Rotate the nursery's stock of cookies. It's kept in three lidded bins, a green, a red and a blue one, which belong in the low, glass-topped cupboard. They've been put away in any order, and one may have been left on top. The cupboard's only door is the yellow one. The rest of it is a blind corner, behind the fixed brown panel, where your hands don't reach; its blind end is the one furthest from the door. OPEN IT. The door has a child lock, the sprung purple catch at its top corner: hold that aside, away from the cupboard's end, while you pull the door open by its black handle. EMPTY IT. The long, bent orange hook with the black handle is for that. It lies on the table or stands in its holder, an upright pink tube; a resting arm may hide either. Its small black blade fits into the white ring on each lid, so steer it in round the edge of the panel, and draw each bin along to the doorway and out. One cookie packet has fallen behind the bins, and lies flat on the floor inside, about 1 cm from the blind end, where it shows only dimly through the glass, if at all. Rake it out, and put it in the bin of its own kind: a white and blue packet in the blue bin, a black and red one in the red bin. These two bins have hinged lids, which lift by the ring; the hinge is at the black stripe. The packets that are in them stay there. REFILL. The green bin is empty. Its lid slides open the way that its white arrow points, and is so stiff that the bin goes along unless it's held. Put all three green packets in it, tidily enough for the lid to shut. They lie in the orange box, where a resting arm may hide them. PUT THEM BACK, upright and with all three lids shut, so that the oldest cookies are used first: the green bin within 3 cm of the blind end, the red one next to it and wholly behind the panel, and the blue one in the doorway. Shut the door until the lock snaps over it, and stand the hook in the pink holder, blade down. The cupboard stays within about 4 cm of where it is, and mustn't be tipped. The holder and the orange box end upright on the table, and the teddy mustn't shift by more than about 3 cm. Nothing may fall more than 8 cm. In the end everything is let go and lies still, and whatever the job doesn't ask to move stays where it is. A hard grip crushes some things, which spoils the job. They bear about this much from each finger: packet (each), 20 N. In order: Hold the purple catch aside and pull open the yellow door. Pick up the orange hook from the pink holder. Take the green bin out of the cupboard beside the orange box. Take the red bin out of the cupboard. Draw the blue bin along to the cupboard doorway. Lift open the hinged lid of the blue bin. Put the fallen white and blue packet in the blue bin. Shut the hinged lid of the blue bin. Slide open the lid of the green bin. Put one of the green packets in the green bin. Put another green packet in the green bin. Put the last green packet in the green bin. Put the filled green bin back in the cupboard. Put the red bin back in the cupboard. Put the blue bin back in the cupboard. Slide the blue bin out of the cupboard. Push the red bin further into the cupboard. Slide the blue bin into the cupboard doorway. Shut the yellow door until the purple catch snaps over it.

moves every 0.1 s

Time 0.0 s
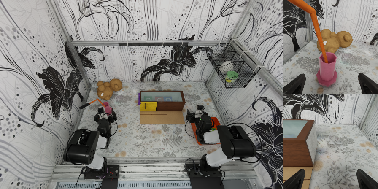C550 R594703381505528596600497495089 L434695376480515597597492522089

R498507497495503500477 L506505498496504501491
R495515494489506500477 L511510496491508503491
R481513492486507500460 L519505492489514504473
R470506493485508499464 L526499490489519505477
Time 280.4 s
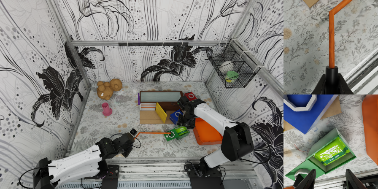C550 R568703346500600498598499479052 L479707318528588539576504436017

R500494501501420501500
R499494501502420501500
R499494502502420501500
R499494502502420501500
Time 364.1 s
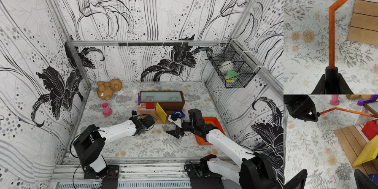C550 R540694344422556528534501594081 L488708345487590542598504521017

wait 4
L501500499499500499490
L503501498498500499490
L504501498498502498490
L505500497497503497490
L501500499498505497490
L498500502498507498490
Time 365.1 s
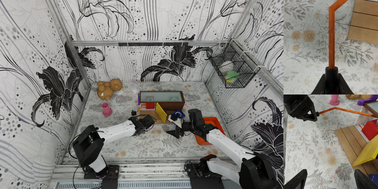C550 R540694344422556528534501594081 L487708345488590542598504520017

L496501503498508498490
L496501506498509498490
L496502507498509498490
L496501507498509498490
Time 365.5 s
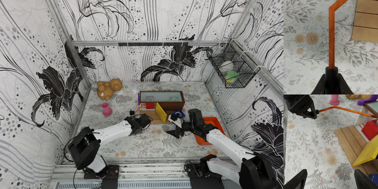C550 R540694344422556528534501594081 L483708346490590542599504515017

L496502507498508498490
L496502506498508498490
L497502505499506498490
L499502504499505498490
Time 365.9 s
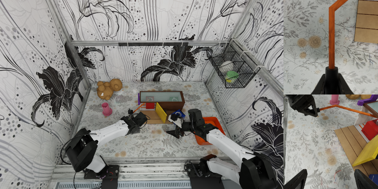C550 R540694344422556528534501594081 L480708347492590542599504510017

L503502503499503498490
L505502502498502498490
L510502503498503498490
L515502504498504498490
L516501507498507498490
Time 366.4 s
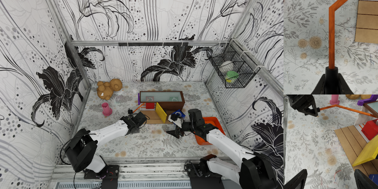C550 R540694344422556528534501594081 L480708348492590542599505510017

L517501511498510498490
L515501512498513498490
L515501513498514497490
L515501513498515497490
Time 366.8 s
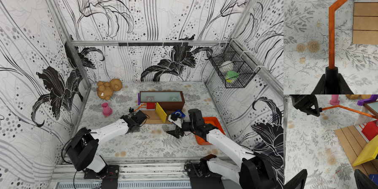C550 R540694344422556528534501594081 L481708350494590542600505504017

L515501514498516497490
L517502514498516497490
L518502515498517497490
L521501516498517497490
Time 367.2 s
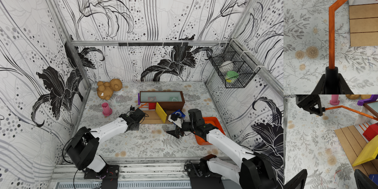C550 R540694344422556528534501594081 L481708354497590543600505495017

L523501517498516497490
L526501517498516497490
L528502517498515497490
L526502519498516497490
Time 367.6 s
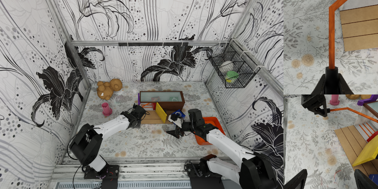C550 R540694344422556528534501594081 L485708358501591542599505486017

L525502520498516497490
L522502520498515497490
L521502519499515498490
L521502517499514498490
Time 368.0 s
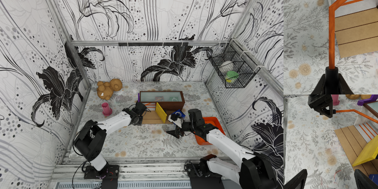C550 R540694344422556528534501594081 L488708363504591542597506478017

L521502516499513497490
L521502515499512497490
L520502514499511497490
L518502511499510497490
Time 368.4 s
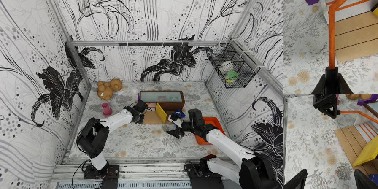C550 R540694344422556528534501594081 L490708366506591542596506473017

L516502510499509497490
L515503509498508497490
L514502508498508497490
L513503506499507497490
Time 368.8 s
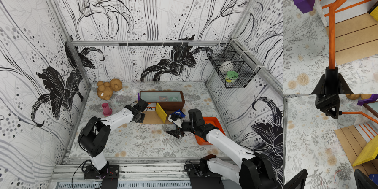C550 R540694344422556528534501594081 L492708368507591541595506470017

L511502504499506497490
L510502503499506497490
L507502502499505497490
L505502500499505497490
L505502500499505497490
L505502500499505497490
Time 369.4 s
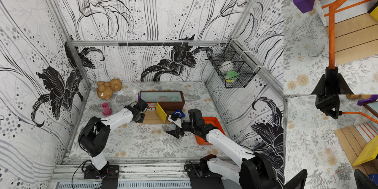C550 R540694344422556528534501594081 L492708368508591541595505470017

L506501500499505497490
L506501500499505497490
L506500500499505498490
L506500500499504498490
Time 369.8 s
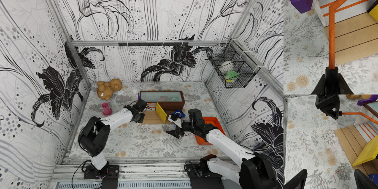C550 R540694344422556528534501594081 L492708368510591540595504468017

L505500500499503499490
L503499500
L503499501
L503499501
L502499501
L502499501
L502499501
L502499501
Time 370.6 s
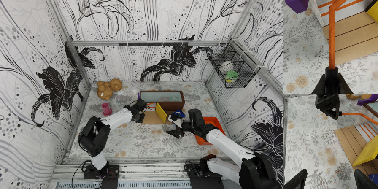C550 R540694344422556528534501594081 L492708368511591539594503466017

L501500501
L501500501
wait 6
R502500502500503500500 L499500500
R503501503499505500500 L498500499
R506501507497512500500 L495500497
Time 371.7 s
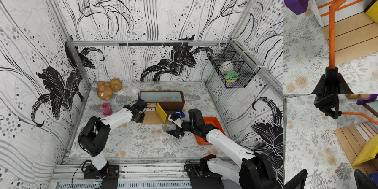C550 R541694344423557529536501593081 L492708368511591539594503466017

R508502511496518500500 L493499495501499499490
R511503514495524501500 L492499494
R512506514493527500500 L492498493
R513508515492528500500 L493497494
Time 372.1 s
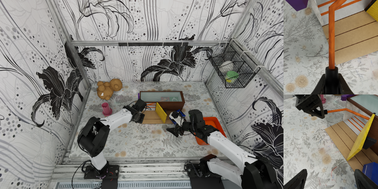C550 R543694348430559541554505584081 L492709367512591539594503466017

R514507517492529500500 L494497495
R516507518493530501500 L494494495
R516507517493531501500 L494491495502499499490
R517507517493531501500 L494491495
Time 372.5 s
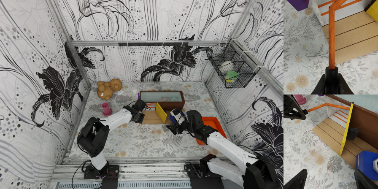C550 R546696352443563553574510567081 L492708367512591540594502466017

R517506517493531500500 L494492495
R517506518494531500500 L494495495
R517504519494531500500 L493497496
R517501520494531500500 L492498496
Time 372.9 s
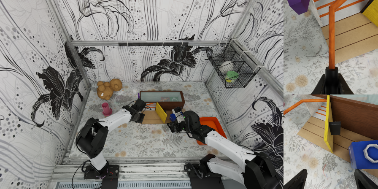C550 R550699356459568561589514544081 L492707367514591540594501465017

R517499520495531500500 L492497496
R517500518495531500500 L493497497
R518503516494531500500 L495497499
R519503515494531500500 L496500500
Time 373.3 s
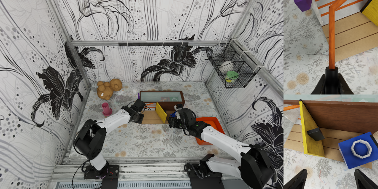C550 R553699361477573565597516518081 L491706366514590540594501465017

R519503515494531499500 L497501501
R519503514494531499500 L497501501
R520504513494531498500 L498501501
R521505512494531498500
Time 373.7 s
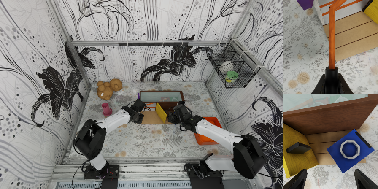C550 R557700366495578563598515489081 L491706366513590541594502465017

R521505510494530498500
R521505509494530497500
R522505509494530497500
R524505509494531496500
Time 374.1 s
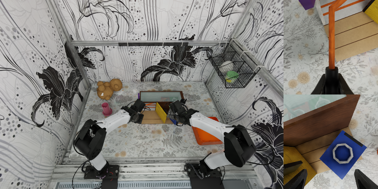C550 R559702371510582557592514464081 L491706366513590541594502466017

R525506508493531496500
R527506507493531496500
R528506506493531495500
R524504501495523495500
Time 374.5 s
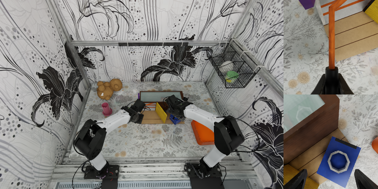C550 R562703376523585547579511440081 L490706366513590541594502466017

R522504499495521494500
R522503498494520494500
R521503501494520494500
R519503498496515494500
